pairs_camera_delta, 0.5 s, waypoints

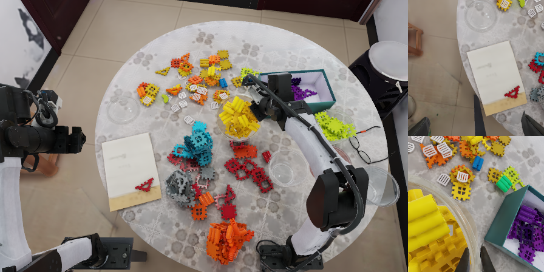R 180 -118 893, -21 -24 95, 78 -63 1, 9. L -368 7 672, 0 -1 100, 100 1 0, 92. Camera 927, 2 -44 -90

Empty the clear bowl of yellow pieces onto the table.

R: position x=-9 y=+20 z=-27 rotation rx=+19.3 ry=+14.6 rz=-11.7 grip=-9 | L: rotation rx=+0.1 ry=+0.0 rz=+0.0
